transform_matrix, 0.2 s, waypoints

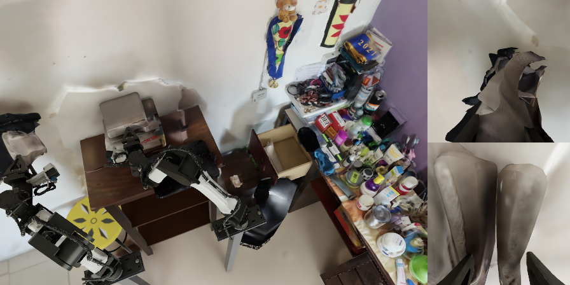R 479 51 665, 99 -5 10, -10 4 99, 59. L 393 409 803, 99 -11 12, 11 -4 -99, 42. Camera -297 -27 1678, 50 -20 -84, -36 -93 0
right matrix: 0.050 -0.097 0.994 0.479 0.998 0.040 -0.046 0.051 -0.035 0.994 0.099 0.665; gripper: 0.059
left matrix: -0.109 0.113 0.988 0.393 -0.994 -0.036 -0.105 0.409 0.024 -0.993 0.116 0.803; gripper: 0.042

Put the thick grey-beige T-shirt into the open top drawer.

right matrix: 0.049 -0.089 0.995 0.483 0.998 0.030 -0.047 0.051 -0.026 0.996 0.090 0.676; gripper: 0.060
left matrix: -0.108 0.114 0.988 0.393 -0.994 -0.036 -0.105 0.409 0.023 -0.993 0.117 0.803; gripper: 0.000
